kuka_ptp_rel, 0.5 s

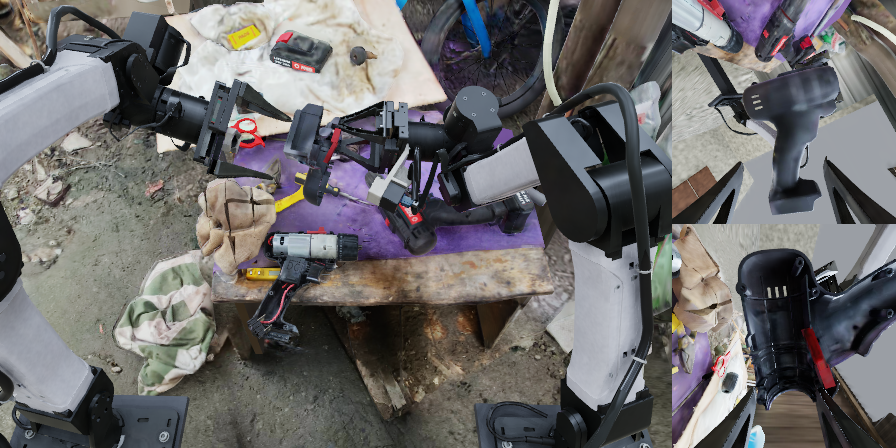R joints 20 124 62 72 -69 -90, 388 -2 187, 1 100 7, -18 -7 98, 54. L joints -11 98 80 -54 68 -76, 313 87 242, -7 -93 -35, 82 -25 52, 73. Camera -117 -5 703, 56 1 -83, 2 -100 0

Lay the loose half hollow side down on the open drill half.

R: GRIP(43.1)
L: PTP_REL {A1 0.01, A2 -0.05, A3 0.05, A4 -0.15, A5 0.10, A6 0.15}
L: GRIP(73.8)
